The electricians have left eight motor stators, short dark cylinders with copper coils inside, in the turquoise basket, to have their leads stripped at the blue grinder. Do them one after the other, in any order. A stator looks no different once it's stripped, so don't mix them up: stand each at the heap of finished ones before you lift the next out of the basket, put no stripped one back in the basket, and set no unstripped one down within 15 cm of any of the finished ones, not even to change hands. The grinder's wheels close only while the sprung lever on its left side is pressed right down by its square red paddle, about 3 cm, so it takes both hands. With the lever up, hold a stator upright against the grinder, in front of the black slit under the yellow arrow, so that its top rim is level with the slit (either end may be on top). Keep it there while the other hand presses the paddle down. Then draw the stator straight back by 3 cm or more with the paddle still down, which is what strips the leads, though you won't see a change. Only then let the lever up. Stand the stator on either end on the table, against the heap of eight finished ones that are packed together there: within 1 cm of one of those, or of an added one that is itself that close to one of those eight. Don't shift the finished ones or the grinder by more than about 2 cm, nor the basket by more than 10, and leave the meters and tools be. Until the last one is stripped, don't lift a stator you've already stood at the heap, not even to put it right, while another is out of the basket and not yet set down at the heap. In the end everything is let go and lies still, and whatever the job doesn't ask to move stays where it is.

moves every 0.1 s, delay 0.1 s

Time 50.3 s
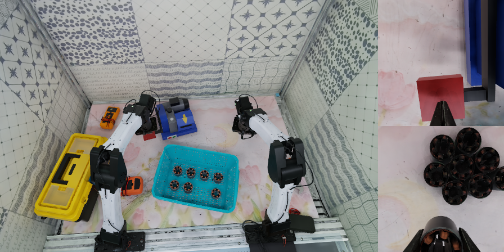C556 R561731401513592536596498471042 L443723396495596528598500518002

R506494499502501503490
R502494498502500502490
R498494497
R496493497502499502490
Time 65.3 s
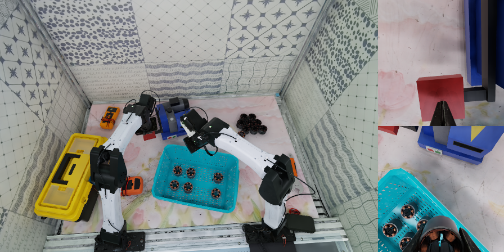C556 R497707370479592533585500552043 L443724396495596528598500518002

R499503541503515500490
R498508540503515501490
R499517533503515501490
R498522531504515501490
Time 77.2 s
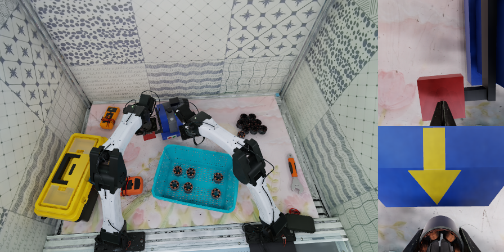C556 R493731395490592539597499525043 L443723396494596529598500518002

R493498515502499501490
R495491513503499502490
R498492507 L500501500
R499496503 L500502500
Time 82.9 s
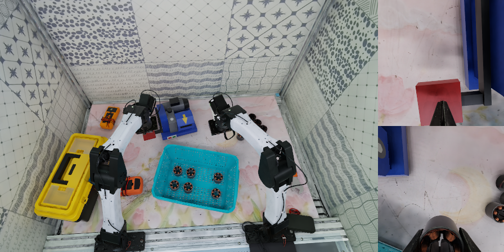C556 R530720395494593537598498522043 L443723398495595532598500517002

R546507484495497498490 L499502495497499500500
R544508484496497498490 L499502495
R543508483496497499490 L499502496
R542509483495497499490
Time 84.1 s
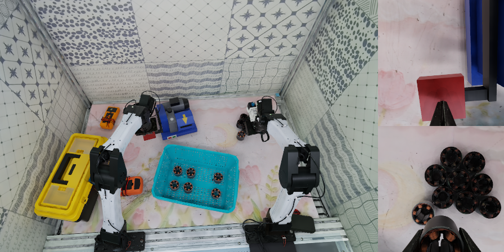C556 R572728400493589545598498518043 L443724396494596528598500518002

R511535487494496502490
R505538487492496502490
R502539486491497502490
R500539485490497503490
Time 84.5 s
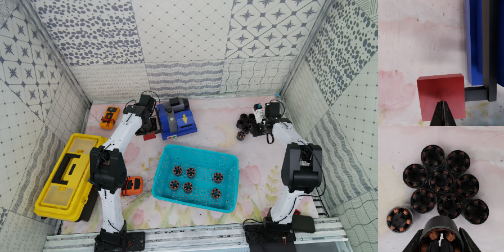C556 R579733402493587549598497519043 L443724396494596528598500518002

R500538483489498503490
R499534482489498503490
R498532481489498502490
R496531480489498502490
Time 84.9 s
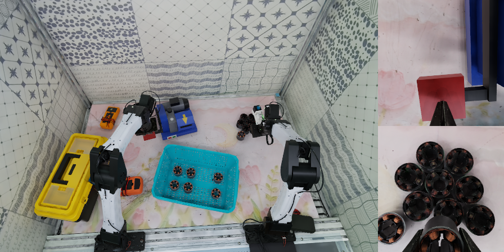C556 R580737404492587549598497520043 L443724396494596528598500518002

R495532479488498502490
R495535480488499503490
R496537480488499503490
R495537480488499503490
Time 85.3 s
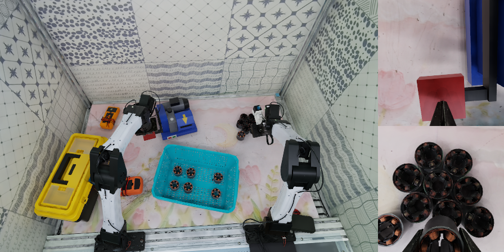C556 R580737404492586550598497520043 L443724396494596528598500518002

R495538479488499502490
R494538475486499503490
R495538474485499503490
R495538474485499503490
R494538474485499502490
R494538474485499502490
R494538474485499502490
R495538474485499502490
R497522484491499502490
R500507494496500501490
R499497494496500501490
R498487493496499501490
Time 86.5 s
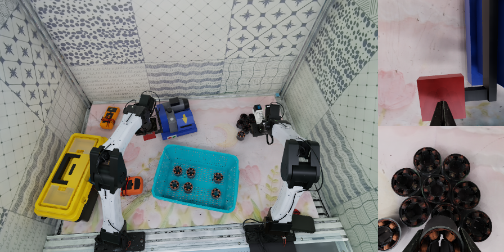C556 R580737406492585552598497520043 L443724396494596528598500518002

R495475491495499501490
R493468487492499501490
R481470480490499501490
R471475476489499501490
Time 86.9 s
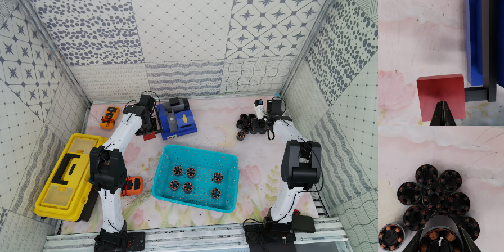C556 R581729410493583555598495520043 L443724396494596529598500518002

R460487471487499500490
R454495470486500500490
R457499471486501500490
R461498473486502499490
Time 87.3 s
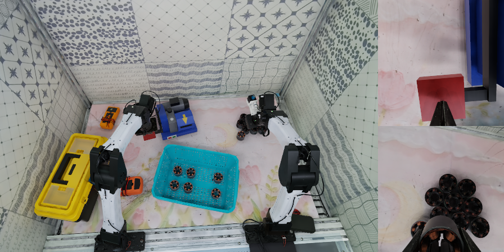C556 R568722408490584553597496524043 L443724396494596529598500518002

R464497475488503499490
R464498476488503498490
R463505474488503498490
R463509474487503498490
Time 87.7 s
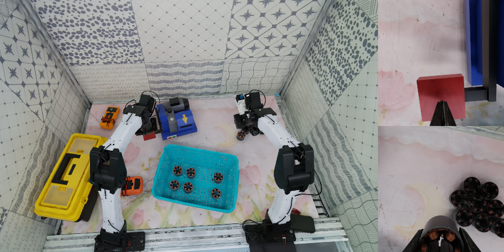C556 R554718406489585551597497526043 L443724396494596529598500518002

R465513475487504497490
R466516477486504496490
R467522478486504496490
R468527477485503495490
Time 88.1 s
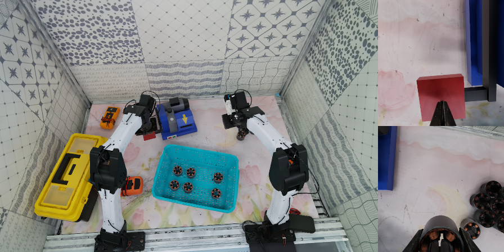C556 R540716404487586550596499527043 L443724396494596529598500518002

R469529475484503494490
R469526477485503494490
R469524478486503494490
R470524477486503493490
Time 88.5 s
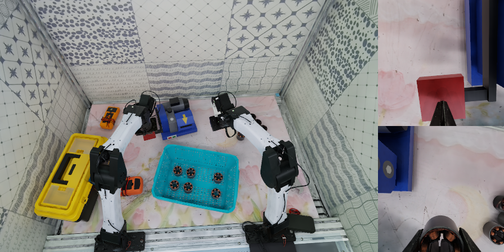C556 R526719402487588546596500527043 L443724396494596529598500518002

R471526476486504493490
R472527476486504492490
R474528476486503491490
R475527476486503491490
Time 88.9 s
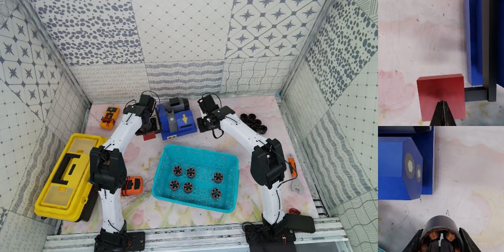C556 R511720401486589544596502528043 L443724396494596529598500518002

R489524477487503491490
R492524477488503490490
R495524477488503490490
R492524480489503490490
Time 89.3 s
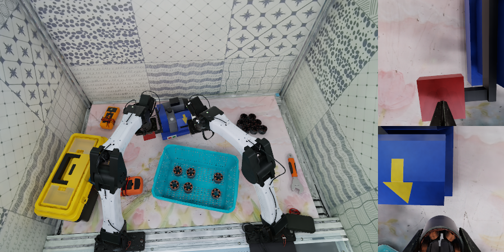C556 R501722399486590541596503528043 L443724396494596529598500518002

R497524478489502490490
R501525478489502490490
R505525479489502489490
R505524482490502490490
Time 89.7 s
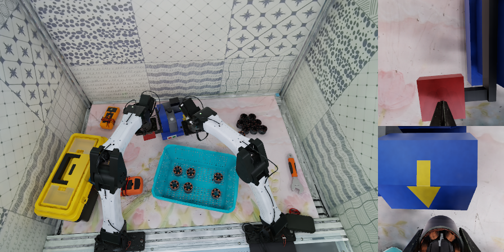C556 R495724398486590540596503527043 L443724396494596529598500518002

R505524482490502490490
R505524480490502490490
R505523481491501489490
R505523481491501489490
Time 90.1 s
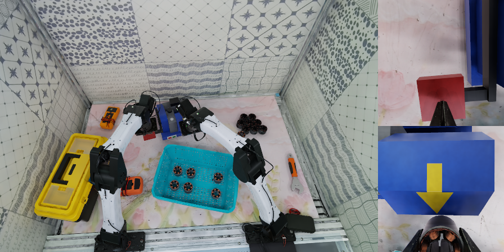C556 R493725398486591540596504527043 L443724396494596529598500518002

R506523481491501489490
R510522481491501490490
R513521482491502490490
R515521482491502490490
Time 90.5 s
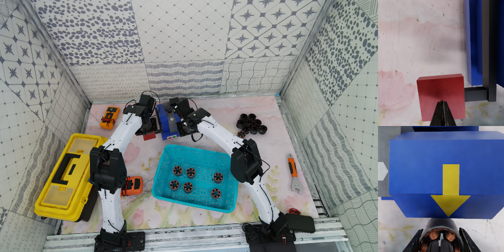C556 R490726398486591540596503527043 L443724396494596529598500518002

R515521482491502490490
R515520482491501489490
R515521482491501489490
R514519483491501490490
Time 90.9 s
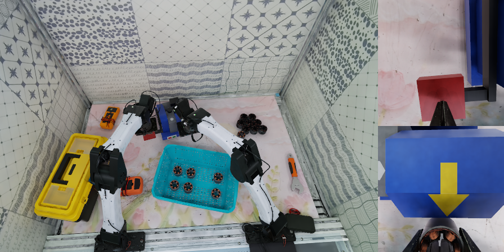C556 R491727398487591539596502526043 L443724396494596529598500518002

R511515485492500492490
R508507488495500495490
R506501492497500497490
R503498496
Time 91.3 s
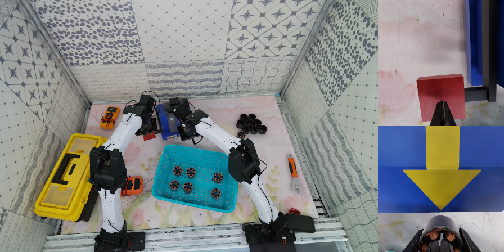C556 R493732395494594533597497526043 L443724396494596529598500518002

R502498497
R500497499
R499497501
R499496501
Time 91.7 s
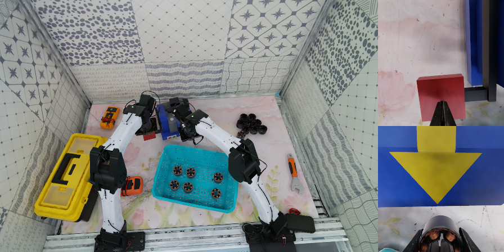C556 R494732393496595532597496526043 L443724396494596529598500518002

R499496501
R499496501
R499497501
R499497501
R499497501
R499497501
R499497501
R499497501
R499497501
R499497501
R497498506503500502490
R496498512505500503490
R495499516506500504490
R496501518507500504490
R498502519506500504490
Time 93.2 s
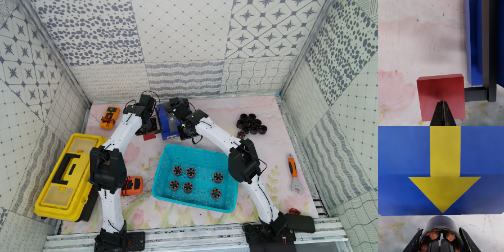C556 R492731396493593536597498526043 L443724396494596529598500518002

R500504518506500503490 L500500501
R502506513503500502490
R503508508
R505509504
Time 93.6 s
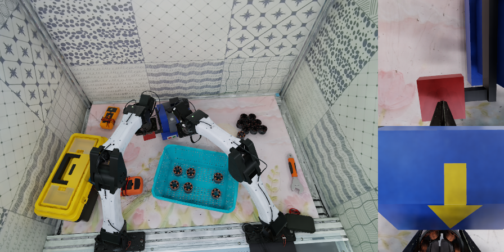C556 R490730399489591541597501526043 L443724396494596529598500518002

R505509503
R505509503499500499490 L501505501
R505506502 L501509500
R505505502 L500520500
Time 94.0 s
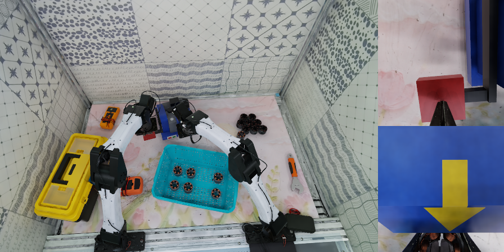C556 R490731399489591541597500526043 L443724397494596529598500518002

R505505502 L499531499
R505505502 L499538497
R504505502 L500537498
R504505502 L500531498
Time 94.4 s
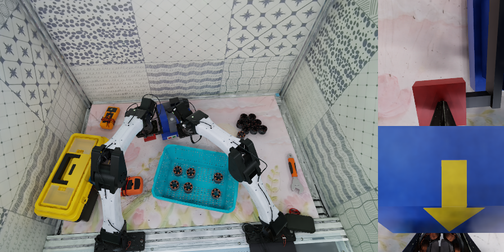C556 R490731399489591541597500526043 L443730397494595530598500518002

R504504501 L500530498
R504504501 L500531497
R503504501 L500533497
R503504501 L501531496497501500500
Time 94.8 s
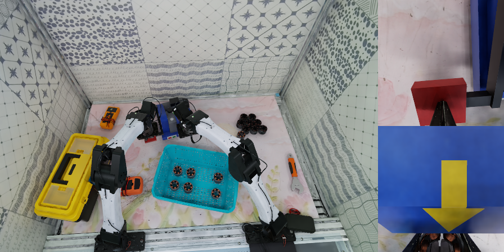C556 R490731399489591540596500526043 L443734397494595531598500519002

R503504501 L501531496496501500500
R503504501 L501534495496501500500
R501503501 L501537496496501500500
L501540495496501500500
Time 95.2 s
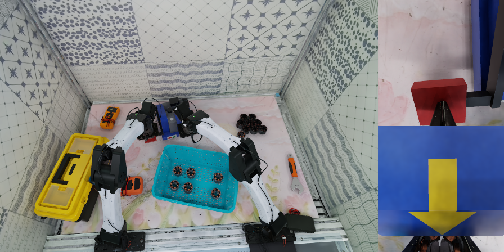C556 R492732400489591539597501526043 L443734397494595532598500519002

R498501500 L501543495496501501500
R498500500 L501544496496501501500
R498500500 L501544496495501501500
L501544496495501501500
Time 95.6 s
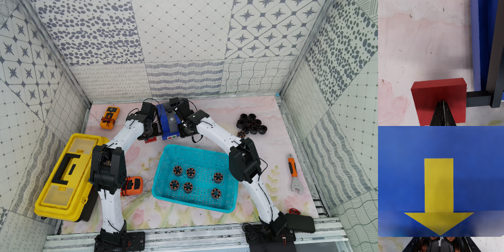C556 R492732400489591539597501526043 L443734397494594533598500519002

L501544496495501500500
L501544495495501500500
L501544495495501501500
L501544495494501501500
L501544496494501501500
